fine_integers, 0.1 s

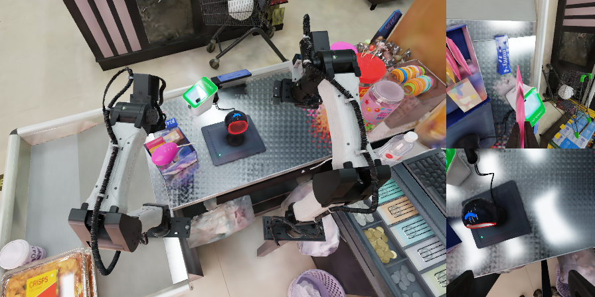R 318 -176 299, 38 16 -91, 1 -99 -17, 87. L 304 251 246, 61 22 -76, 71 28 65, 4. Camera -162 14 845, 50 1 -87, 1 -100 0
31784,-17569,29915,-29187,355,-5764,8712,30365,25058,24624,14794,21654,7854,400

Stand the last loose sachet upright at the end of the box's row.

30782,-25021,30468,-30525,-80,-6990,8784,28754,29579,21307,14490,24702,2720,108
